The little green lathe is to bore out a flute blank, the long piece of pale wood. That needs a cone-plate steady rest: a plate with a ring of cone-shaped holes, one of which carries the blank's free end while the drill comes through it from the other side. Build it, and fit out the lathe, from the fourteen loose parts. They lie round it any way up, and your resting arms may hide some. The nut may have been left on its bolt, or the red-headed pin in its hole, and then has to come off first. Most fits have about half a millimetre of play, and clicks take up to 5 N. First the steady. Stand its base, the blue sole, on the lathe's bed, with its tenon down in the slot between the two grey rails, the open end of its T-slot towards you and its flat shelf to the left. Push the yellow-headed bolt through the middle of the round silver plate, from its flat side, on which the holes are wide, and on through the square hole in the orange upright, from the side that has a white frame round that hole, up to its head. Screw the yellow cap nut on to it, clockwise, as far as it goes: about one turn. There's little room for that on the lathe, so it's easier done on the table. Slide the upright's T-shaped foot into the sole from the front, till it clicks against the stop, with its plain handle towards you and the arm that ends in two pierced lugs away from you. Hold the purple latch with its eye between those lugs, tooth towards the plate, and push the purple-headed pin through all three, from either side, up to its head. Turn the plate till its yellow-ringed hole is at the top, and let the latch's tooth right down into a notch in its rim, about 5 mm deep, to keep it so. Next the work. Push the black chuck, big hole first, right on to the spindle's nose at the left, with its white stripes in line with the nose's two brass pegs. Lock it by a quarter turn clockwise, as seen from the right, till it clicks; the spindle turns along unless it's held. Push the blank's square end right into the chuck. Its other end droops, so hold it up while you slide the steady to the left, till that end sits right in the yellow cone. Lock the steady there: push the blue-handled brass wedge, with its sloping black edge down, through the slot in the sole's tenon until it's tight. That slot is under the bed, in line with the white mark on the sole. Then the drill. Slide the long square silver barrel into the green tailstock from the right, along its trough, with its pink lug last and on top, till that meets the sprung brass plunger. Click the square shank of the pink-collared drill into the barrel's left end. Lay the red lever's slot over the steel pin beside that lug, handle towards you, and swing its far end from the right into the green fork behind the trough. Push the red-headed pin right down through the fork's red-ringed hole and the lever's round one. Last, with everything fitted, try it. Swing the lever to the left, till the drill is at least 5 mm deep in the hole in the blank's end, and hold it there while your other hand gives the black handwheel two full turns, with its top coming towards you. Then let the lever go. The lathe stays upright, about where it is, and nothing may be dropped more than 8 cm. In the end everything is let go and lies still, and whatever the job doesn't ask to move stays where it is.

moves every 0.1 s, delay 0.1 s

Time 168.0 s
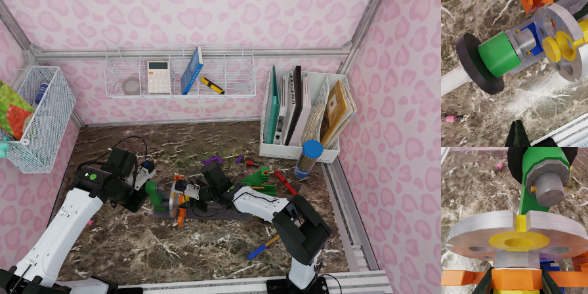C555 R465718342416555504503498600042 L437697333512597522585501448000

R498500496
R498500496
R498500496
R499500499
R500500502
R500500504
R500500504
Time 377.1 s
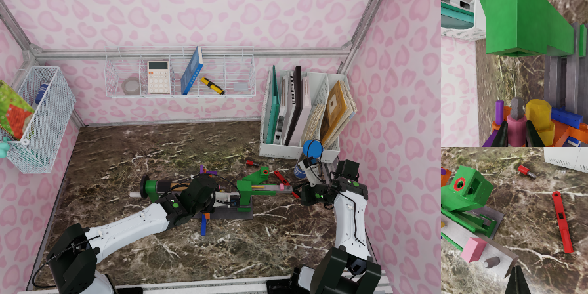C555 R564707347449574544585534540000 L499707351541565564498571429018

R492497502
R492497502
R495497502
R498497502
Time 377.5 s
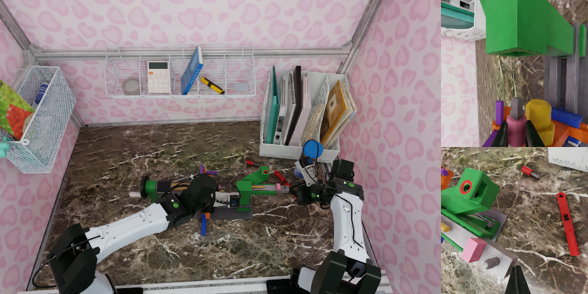C555 R561707347449574544585534540000 L499707351541565564498571429018

R500498502
R500498501
R501498501
R501498501
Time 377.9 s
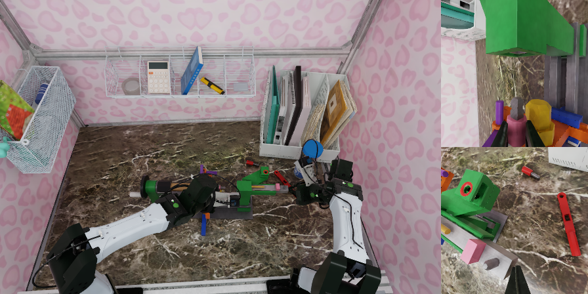C555 R561707347449574544585535539000 L499707351541565564498571429018

R500498501
R500498501
hold
hold
hold
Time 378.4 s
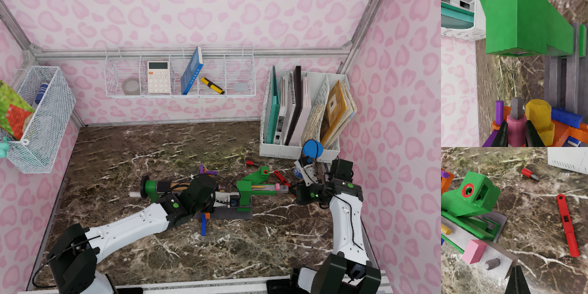C555 R561706347450574545585534539000 L499707351541565564498571429018

hold
R494500500 L498501500
R489499501 L497502500
R485499501 L498501500
R486499501
R490500501 L501496500
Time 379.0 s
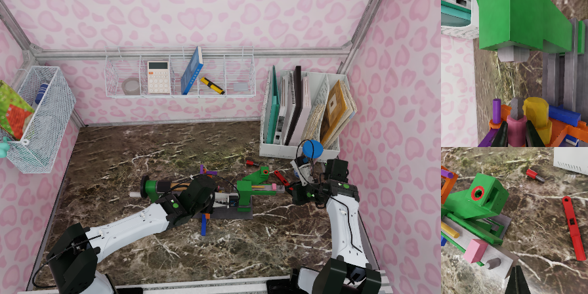C555 R557706347449574545585534541000 L498708350540566563497570429018

R495501501 L501496500
R496501502 L501496500
R494501502 L501496500
R492500501 L501496500
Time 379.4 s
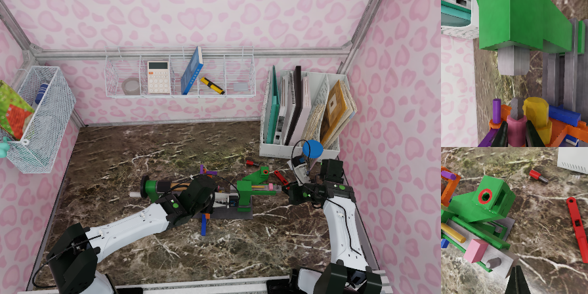C555 R555706347449574545585534540000 L498708350540566563497570429018

R492500501 L501497500
R496500501 L501497500
R499500502 L501497500
R500501502 L501497500
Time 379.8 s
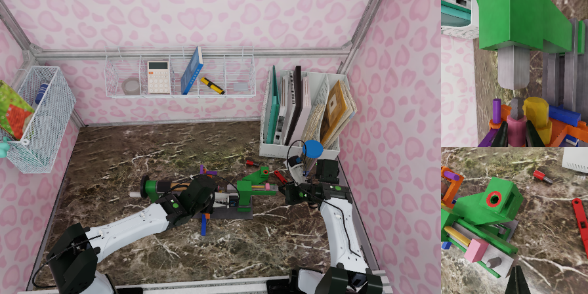C555 R552706347449574545585534540000 L498708350540566563497570429018

R501501501 L501497500
L501497500
L500497500
L500497500
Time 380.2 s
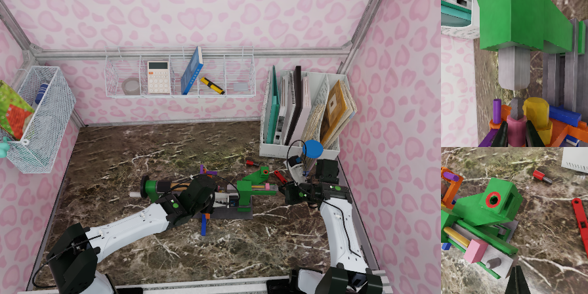C555 R552706347450574545585534540000 L498708351540566563497570429018

L500498500
L500498500
L500498500
L500498500
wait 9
R498500500 L502499499
R496499500 L504498499
R495499500500499501500 L505498499
R494499499 L506498500
R495499499 L507498500
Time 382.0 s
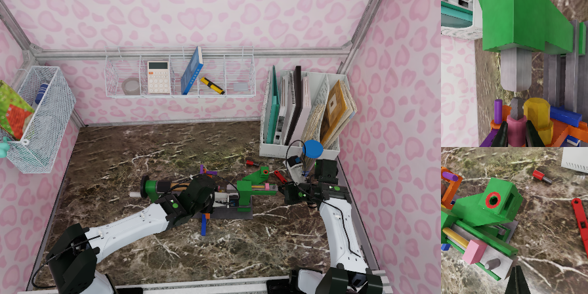C555 R552706347450574545585534539000 L498708351541565564498570429018

R495499499 L507498501
R496498500 L508500500
R496499500 L508502499
R497499500 L507504499
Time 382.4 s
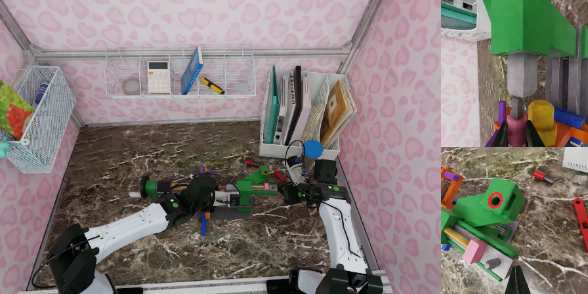C555 R551706347450574545585534540000 L499706351542564564498571430018

R498499500 L505505500
R498499500 L506505500
L506505500
L506505500
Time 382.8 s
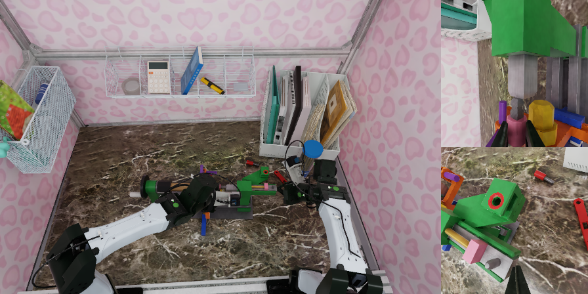C555 R551706347450574545585534540000 L499706351541565564498571430018

L505505499
L505503498
L505502498
L504499499
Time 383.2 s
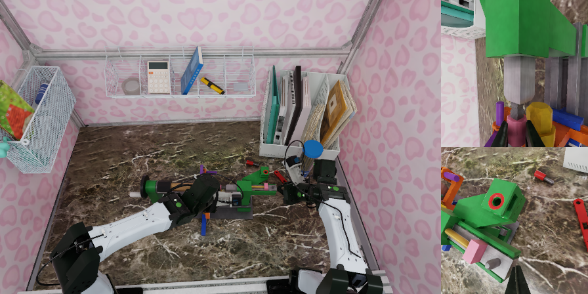C555 R551706347450574545585534540000 L500707351539566564498571429018

L501498501
hold
hold
L500498501
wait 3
R497499499500499502500 L503498499
R496498499 L506498498500501498490
R494498498500498503500 L509497498
R493498498500498503500 L513496497500502497490
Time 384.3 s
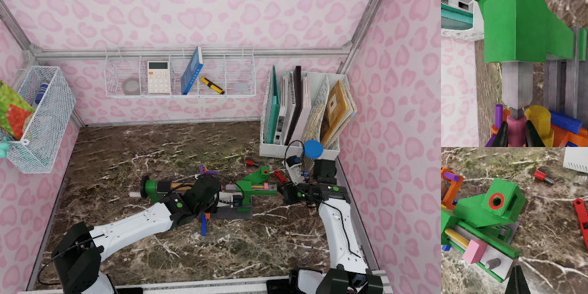C555 R551706347450574545585534540000 L501707351540566564498570429018

R491497498500497504500 L515494496500503497490
R490496497500497505500 L516493495500503496490
R489496497500496505500 L516492494501503496490
R488496496500496506500 L515491494501503495490
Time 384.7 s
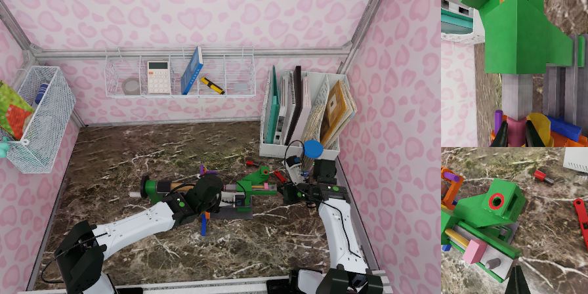C555 R551706347450574545585534540000 L504708351542566563498570428018

R488496496500496506500 L514491494501503496490
R488496496500496506500 L514491494501503496490
R490496497500497505500 L511492496501502497490
R493497498500497504500 L509494497501501498490
R494498498500498503500 L508495498
R496498499501498502500 L505496499501500499490
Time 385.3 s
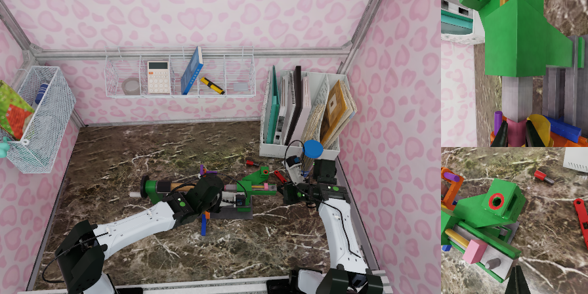C555 R551706347450574545585534539000 L504708351542566562498569428018

R497498499500499502500 L503498500501499500490
R498499499500499501500 L501498500501498501490
R498499499 L502499500
R498499500 L502498500
R498499500 L502498500
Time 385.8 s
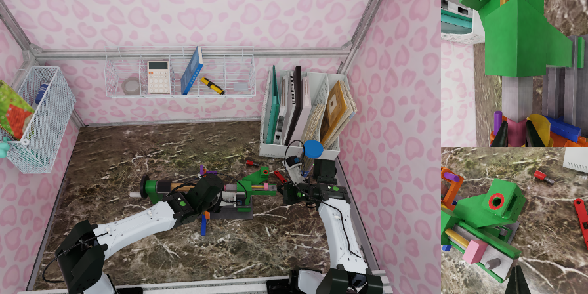C555 R551706347450574545585534539000 L504708351541566562498569428018

R498499499 L502498500
R498499499 L502498500
R498499500 L502499500
R498499499 L502498500
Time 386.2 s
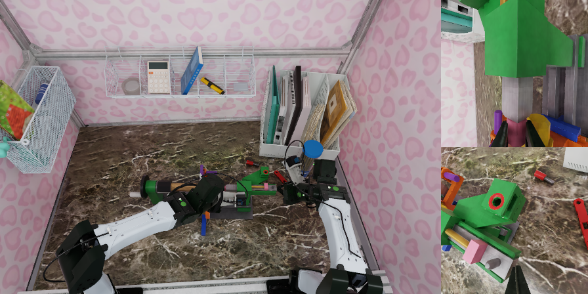C555 R551706347450574545585534539000 L504707351540566563498569428018

R498499500 L502499500
R498499500 L502499500
R498499500 L502498500
R498499499 L502498500
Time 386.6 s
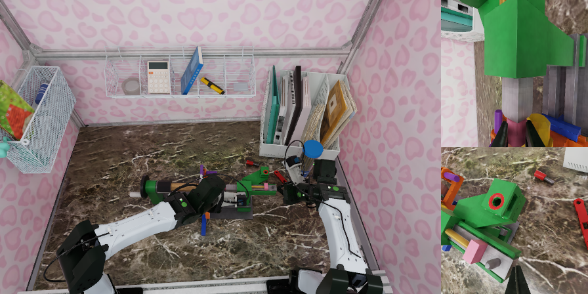C555 R551706347450574545585534539000 L504708351539566564498570428018

L501499500
L501499500
L502499500501501499514
L501499500501501499512
L501499500500501499510
L501501498
L501501498
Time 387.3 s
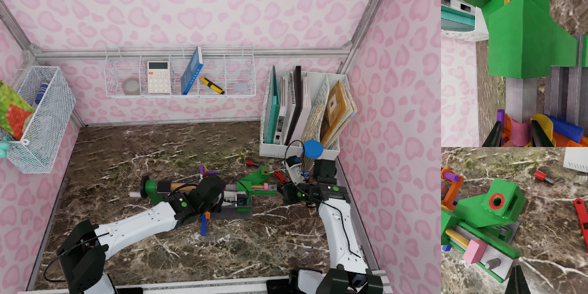C555 R551706347450574545585534539000 L504707351539565565499571429029

L501501498
L501501498
L501501498
L501501498
L501501498
L501501498
hold
L501501498
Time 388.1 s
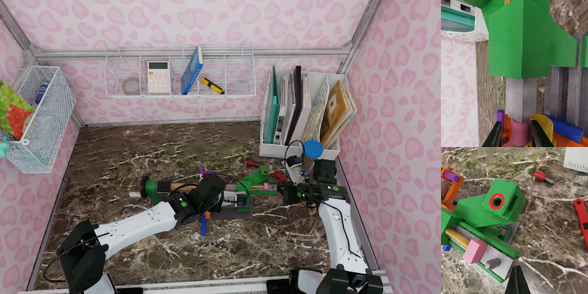C555 R551706347450574545585534540000 L504707351540566564499570429029

L501500498
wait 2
L501501498
hold
L501501498
R501499500 L500500496500501500506
R502500500 L500499493500501500506
R504500500500500500500 L497495489
R505501500 L493492484
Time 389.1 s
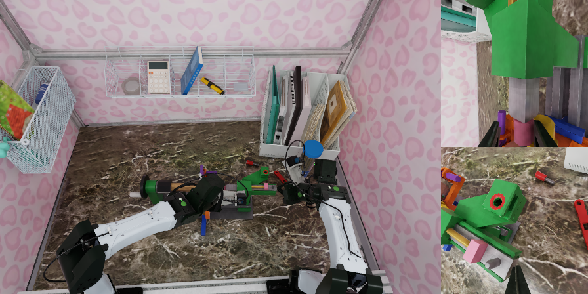C555 R551706347449573545585535540000 L504707352540565565499571429034

R511501499 L490488480
R519501500 L483485480
R526494511498499492500 L468489489500494505500
R529486522497496485500 L458496493500492508500
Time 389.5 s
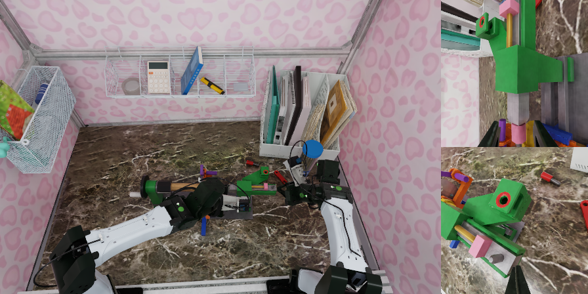C555 R551705346443570543581539543000 L508700344550562561498571430034

R530486525497496481500 L457505496499491509500
R526490527496495477514 L455506495499491510500
R521497526493494474508 L455505495499491510500
R521502523493496475505 L457506496499491510500
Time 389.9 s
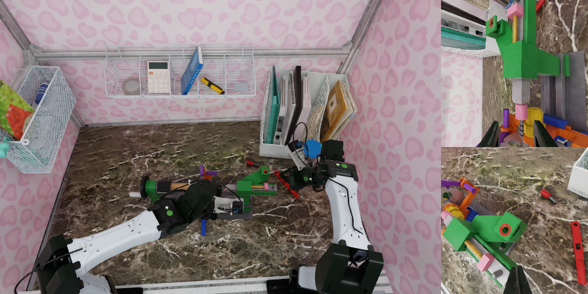C555 R551695356442572538578534553006 L504695341551560561499571430034

R520505526494496473504 L463508500499491510500
R519508527494496471506 L468513504498491511500
R520509524495498473500 L471518505498491511500
R518513527497496472507 L472517506498491511500
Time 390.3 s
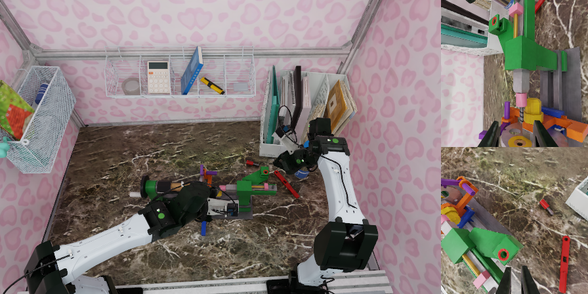C555 R547690366447579530573524564012 L500693339552560561499571430034

R517516528497495470507 L473516507499491510500
R519515526498497473505 L473515507499491510500
R516519528499496472508 L475513507500491509500
R516523528499495470508 L480510506501492507500
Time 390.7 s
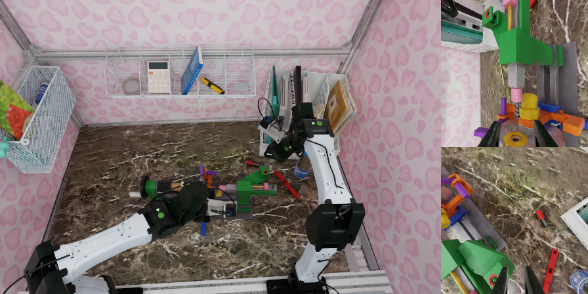C555 R541690374454585525567515573020 L498695339548564560497570428034

R519519525500498473500 L486504505501494505500
R515525526501495472507 L492500504501496503500
R516529526501494470507 L496498503
R520524525502497473500 L499497502
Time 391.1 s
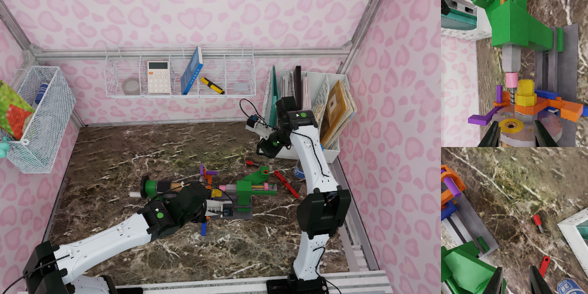C555 R536694380462590521559506581030 L493698339541567562497569428034

R516530525502495472505 L502496501
R518534524502494471505 L503495501
R521527524503496474500 L503496501
R519533524503494472500 L503496500
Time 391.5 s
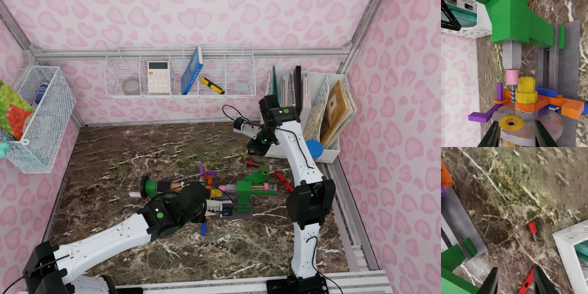C555 R529700385471594518547498588036 L493698340540567563497569428034

R520537523503493471500 L503496500
R524530521503495473500 L503496501
R524536520503494472500 L503496501
R526539521503492471500 L502497500
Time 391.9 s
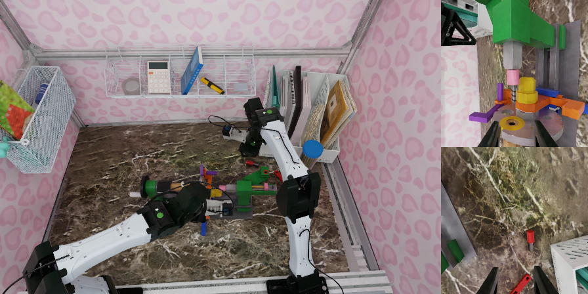C555 R525709388480597515535493594036 L493697340540566563497570428034

R528532520504495474500
R529536519504494473500
R531535518504494473500
R533535517504494473500
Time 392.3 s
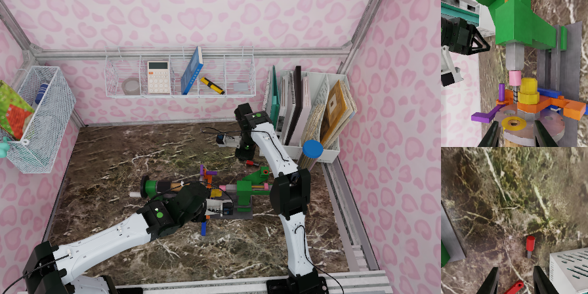C555 R523718389490599513522490597036 L493697340540566563498570428034

R533531515503497476500
R535530513503499478500
R535525514504500479500
R535523514504501480500
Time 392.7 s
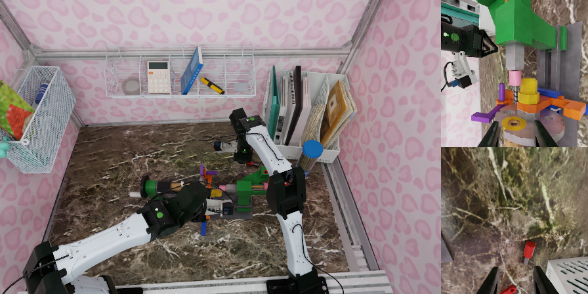C555 R523725390497599512513489599036 L493697340541566563498570428034

R534521514504501481500
R533521513504501481500
R533521511503502481500
R533521511503502481500
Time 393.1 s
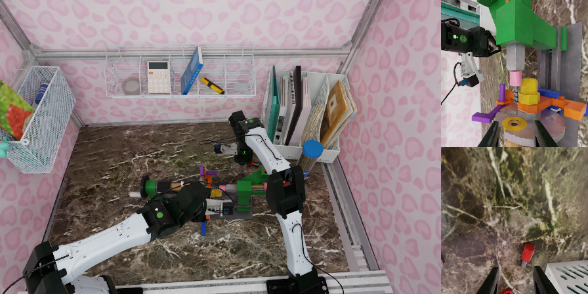C555 R524728391500599513509487599036 L493697340541566563498570429034

R533520511503502482500
R533519510503502482500
R533516510503503483500
R532513510503504483500
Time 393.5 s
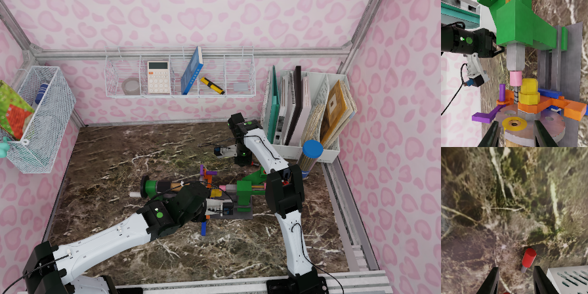C555 R524731391502599512506487599036 L493697340541566563498570429034

R532511510503504484500
R532511509503504484500
R531509510503504484500
R531509510503504484500
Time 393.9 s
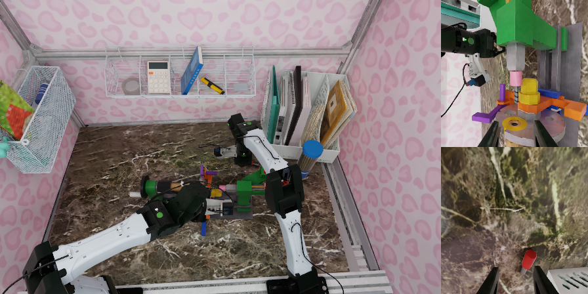C555 R524732391503599512506487599036 L493697340541566563498570429034

R530508509503504485500
R527503509504504487500
R522497507504503489500
R519496505504503491500
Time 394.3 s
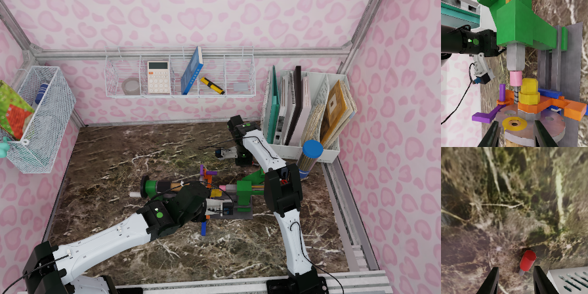C555 R527735393509599513506486599036 L493697340541566563498570429034

R515497503502502492500
R510497502502501495500
R505496501501501497500
R502497500
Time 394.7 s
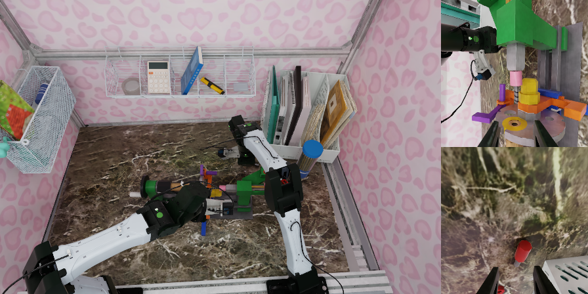C555 R531735394515598516506483598036 L493697340541566563498570429034

R500497500
R499497499
R499498499
R499498500
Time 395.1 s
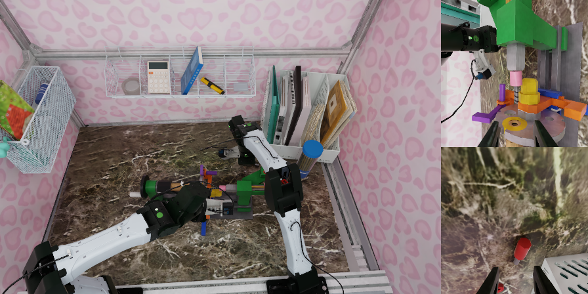C555 R531735394517597516506483598036 L493697340541566563498570429034

R499498500
R499498500
R498498501
R498498501
R499498501
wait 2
